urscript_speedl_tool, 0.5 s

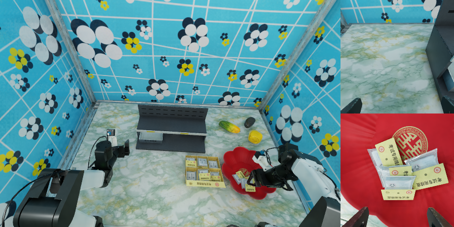R 401 720 250, -23 97 8, 97 23 5, 69. L -244 715 448, 1 40 92, 100 -1 -1, 93. Camera 797, 2 74 67, 100 -3 0

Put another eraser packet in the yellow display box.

speedl(in_tool([0.000, 0.001, 0.062, -0.01, 0.03, 0.01]), a=5) # right
rq_move(65) # right
speedl(in_tool([0.000, 0.000, 0.000, 0.00, 0.00, 0.00]), a=5) # left
rq_move(0) # left
